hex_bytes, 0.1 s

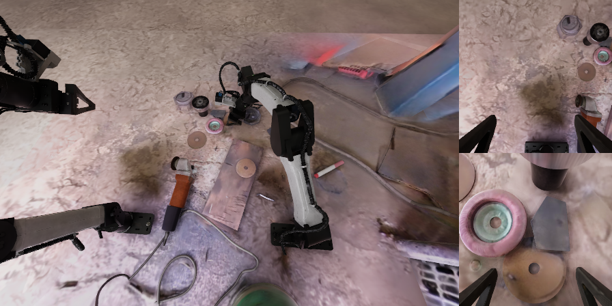R -13 603 471, -53 85 8, 13 -1 99, 94. L -421 308 284, 2 88 47, 100 1 -7, 94. Camera 626, -2 91 41, 100 3 0

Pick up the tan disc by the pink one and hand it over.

7EF7FD81680D7EF808000800800800800800800000
